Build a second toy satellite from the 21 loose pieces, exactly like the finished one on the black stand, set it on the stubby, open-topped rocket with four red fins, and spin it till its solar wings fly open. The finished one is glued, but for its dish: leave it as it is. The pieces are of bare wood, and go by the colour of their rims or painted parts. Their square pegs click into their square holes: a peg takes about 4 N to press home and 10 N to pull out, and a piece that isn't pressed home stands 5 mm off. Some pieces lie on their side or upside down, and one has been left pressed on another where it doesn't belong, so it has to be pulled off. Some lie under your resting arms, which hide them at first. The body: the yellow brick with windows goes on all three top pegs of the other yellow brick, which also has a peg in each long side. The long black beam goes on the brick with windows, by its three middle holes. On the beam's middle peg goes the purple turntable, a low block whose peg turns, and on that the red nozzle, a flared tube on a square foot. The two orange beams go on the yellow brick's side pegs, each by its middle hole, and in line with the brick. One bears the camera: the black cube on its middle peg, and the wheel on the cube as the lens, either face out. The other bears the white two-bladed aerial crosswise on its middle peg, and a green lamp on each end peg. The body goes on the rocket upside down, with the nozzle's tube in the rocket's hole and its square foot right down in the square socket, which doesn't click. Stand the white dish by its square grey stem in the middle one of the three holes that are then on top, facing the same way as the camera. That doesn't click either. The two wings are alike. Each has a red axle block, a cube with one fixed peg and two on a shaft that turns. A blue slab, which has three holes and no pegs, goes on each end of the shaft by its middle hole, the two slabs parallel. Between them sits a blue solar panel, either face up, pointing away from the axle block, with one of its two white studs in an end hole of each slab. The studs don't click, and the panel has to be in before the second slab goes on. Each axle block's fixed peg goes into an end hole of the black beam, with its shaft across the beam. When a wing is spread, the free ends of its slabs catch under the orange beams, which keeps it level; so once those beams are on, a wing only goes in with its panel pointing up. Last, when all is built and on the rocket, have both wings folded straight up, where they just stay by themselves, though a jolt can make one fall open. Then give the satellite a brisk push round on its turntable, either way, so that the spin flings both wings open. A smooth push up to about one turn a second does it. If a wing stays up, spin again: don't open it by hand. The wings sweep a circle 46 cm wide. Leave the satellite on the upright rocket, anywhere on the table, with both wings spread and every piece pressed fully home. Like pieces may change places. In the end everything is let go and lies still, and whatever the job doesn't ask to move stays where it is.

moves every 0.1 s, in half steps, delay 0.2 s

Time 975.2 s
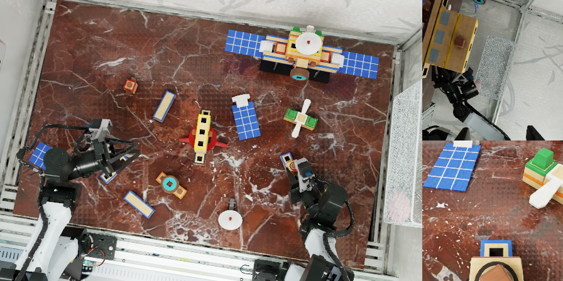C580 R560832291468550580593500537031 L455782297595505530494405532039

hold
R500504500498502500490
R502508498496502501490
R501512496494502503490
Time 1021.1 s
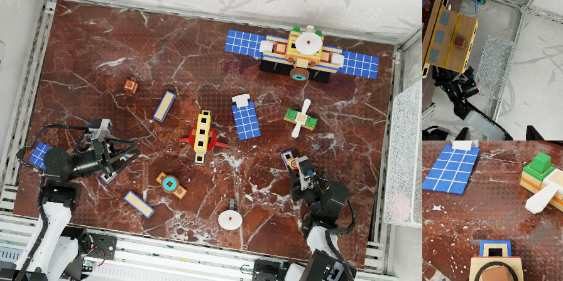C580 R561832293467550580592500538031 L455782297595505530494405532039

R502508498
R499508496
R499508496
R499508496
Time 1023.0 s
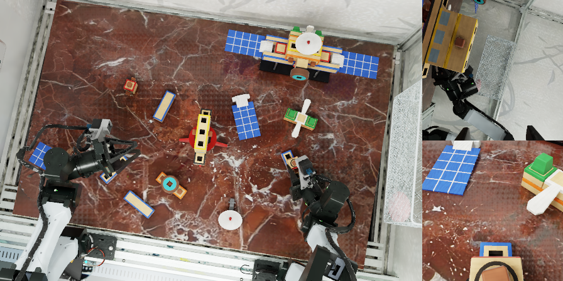C580 R561832294465548580592500540031 L455782297595505530494405532039

R503512493
R503512491
R503512491
R503512491
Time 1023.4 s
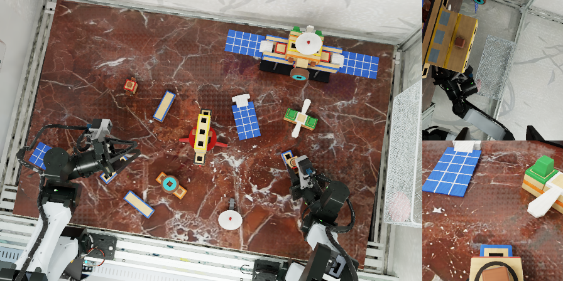C580 R561832294465548581592500540031 L455782297595505530494405532039

R503512493
R504490497500502498490
R502468502504500499490
R501450504
R499432508508498499490
R502414514506500497490
R502406514502502498490
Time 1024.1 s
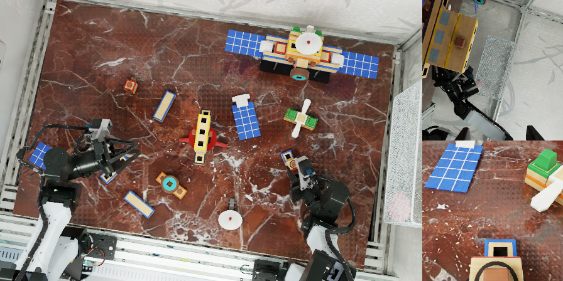C580 R560831292465551578592503539031 L455782297595505530494405532039

R494418501480506501490
R484436486460508506490
R477470471434512508490
R475498457416514507490
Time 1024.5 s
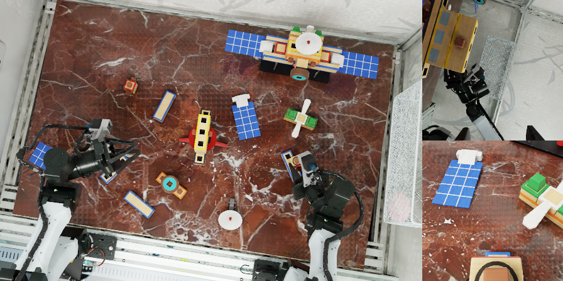C580 R560819294466557575592505538031 L455782297595505530494405532039

R474512447407514500490
R475514441402512495490
R478508439406508484490
R480500438409504476490
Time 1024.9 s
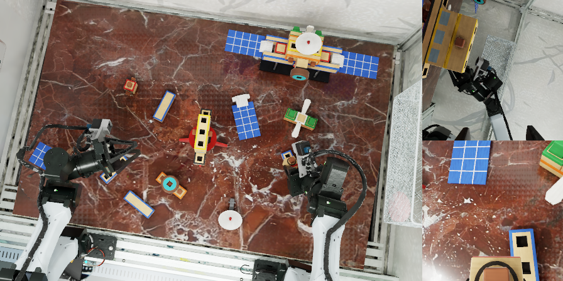C580 R555819289467584543593521530031 L455782297595505530494405532039

R482496438414498467490
R485494440417492460490
R489500441422486453490
R493504440426482451490
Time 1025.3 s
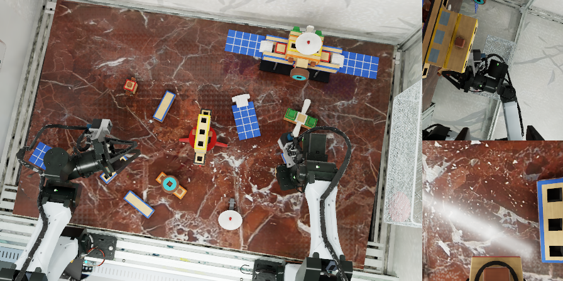C580 R550820283480598499595520524031 L455782297595505530494405532039

R497512444436480451490
R501514451446478452490
R505516467466484463490
R507518481479488471490
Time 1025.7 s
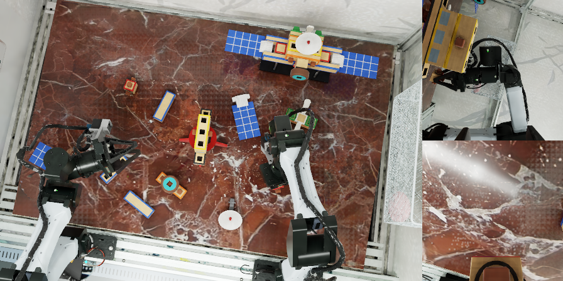C580 R547825275505592461594508532031 L455782297595505530494405532039

R509516493493496483490
R508520499498500490490
R506520501
R503524504
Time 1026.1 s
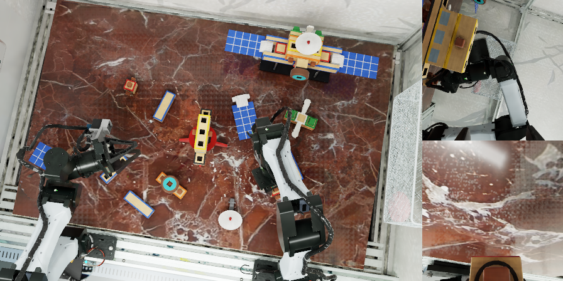C580 R547828272518586452593502538031 L455782297595505530494405532039

R501518506
R499512508508502499490
R499506508508502499490
R499504508506502499490
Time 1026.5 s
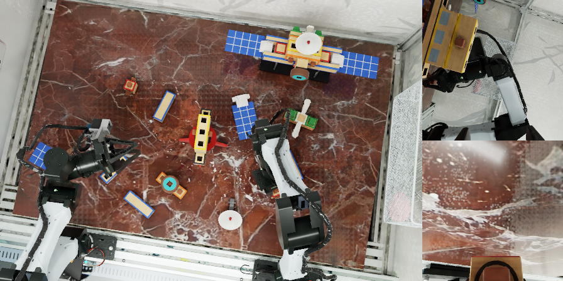C580 R548831271519585451593501538031 L455782297595505530494405532039

R499502508506502499490
R499502508506502499490
R499502506
R499500504
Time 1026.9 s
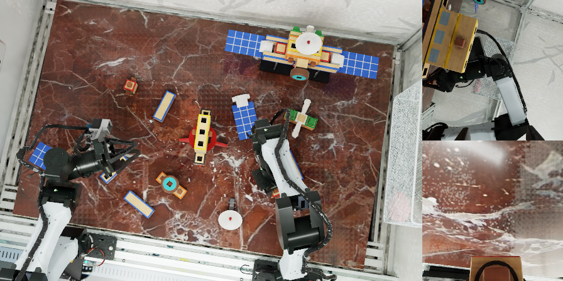C580 R548831272519586452593501537031 L455782297595505530494405532039

hold
hold
hold
hold
